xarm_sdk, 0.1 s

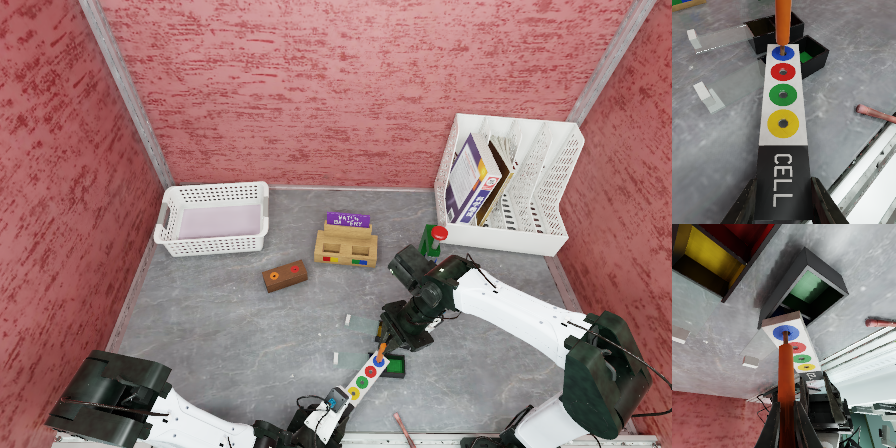R 181 -50 117, -22 44 -87, -87 -49 -3, 12. L 68 51 44, 62 -53 -57, -65 -76 0, 38. Camera -128 71 884, 64 -2 -77, 0 -100 2
right.set_servo_cartesian([181.4, -49.9, 116.7, -178.0, 29.5, -59.4])
right.set_gripper_position(112)
left.set_servo_cartesian([68.3, 50.8, 43.6, 179.9, -54.9, -40.3])
left.set_gripper_position(343)

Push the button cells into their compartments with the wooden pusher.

right.set_servo_cartesian([181.8, -48.6, 110.4, -178.7, 29.6, -59.7])
right.set_gripper_position(0)
left.set_gripper_position(0)
